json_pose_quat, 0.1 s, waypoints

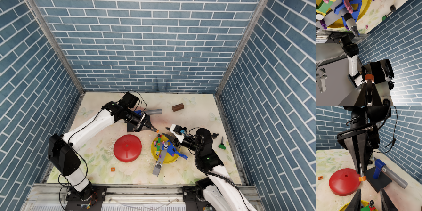R 230 -111 267, 51 85 -14, 85 -48 20, 28. L 245 -46 266, -28 -86 -43, 76 -47 45, 6. Camera -108 -59 899, 63 -1 -78, 0 -100 2
{"right": {"position": [0.230, -0.111, 0.267], "rotation": [0.261, -0.615, -0.436, -0.603], "gripper": 0.028}, "left": {"position": [0.245, -0.046, 0.266], "rotation": [0.414, 0.790, 0.304, -0.335], "gripper": 0.006}}

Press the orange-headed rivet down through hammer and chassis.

{"right": {"position": [0.249, -0.112, 0.280], "rotation": [0.324, -0.674, -0.394, -0.534]}, "left": {"position": [0.256, -0.046, 0.275], "rotation": [0.490, 0.806, 0.210, -0.258], "gripper": 0.000}}
